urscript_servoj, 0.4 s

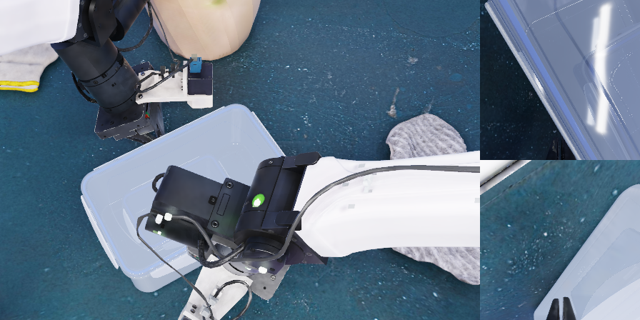R joints 77 96 60 -39 13 -80, 136 10 56, 28 15 -95, 45 85 27, 0. L joints -21 110 75 -54 26 70, 292 110 55, -16 -40 -90, -98 -3 19, 0. Camera -129 -3 731, 50 1 -86, 2 -100 0
servoj([1.3459, 1.6841, 1.0395, -0.6747, 0.2265, -1.4017]) # right
rq_move(255) # right
servoj([-0.3702, 1.9125, 1.3050, -0.9356, 0.4474, 1.2172]) # left
rq_move(255) # left

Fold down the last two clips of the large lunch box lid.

servoj([1.3760, 1.6042, 1.0463, -0.7648, 0.2244, -1.3843]) # right
servoj([-0.3336, 1.9253, 1.4119, -1.0378, 0.4180, 1.2496]) # left
